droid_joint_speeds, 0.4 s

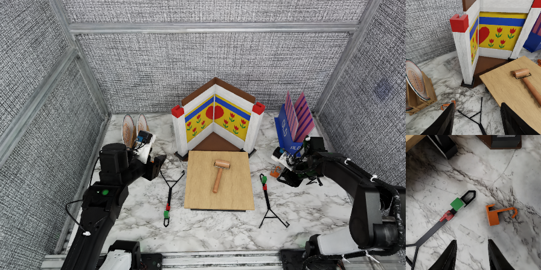R joints -4 83 48 -37 -23 -47, 298 -261 80, 31 37 -88, 73 -68 -3, 39. L joints -5 47 44 -24 22 11, 284 216 266, 79 -45 -42, -50 -87 -1, 56. Camera -151 66 873, 65 -1 -76, -2 -100 0

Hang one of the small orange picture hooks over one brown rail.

[-0.19, 0.30, 0.15, -0.08, -0.03, -0.38, 0.58, 0.00, 0.00, 0.00, 0.00, 0.00, 0.00, 0.41]
